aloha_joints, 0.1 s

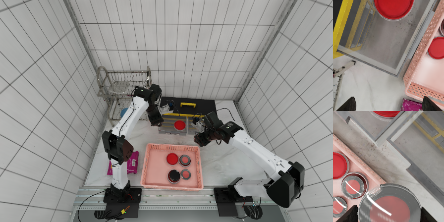R joints 32 75 67 -55 -2 -5, 262 -130 183, 35 26 -90, 62 -79 1, 61. L joints -24 111 122 -89 10 46, 346 114 238, 10 -23 -97, -94 -33 -2, 77. Camera -124 68 886, 64 0 -77, 0 -100 0
[-0.423, 1.935, 2.128, -1.561, 0.176, 0.798, 0.84, 0.563, 1.317, 1.173, -0.964, -0.041, -0.094, 0.66]

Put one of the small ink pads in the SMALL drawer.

[-0.532, 1.625, 1.666, -1.399, 0.161, 0.735, 0.84, 0.453, 1.509, 1.387, -0.964, -0.061, -0.117, 0.55]
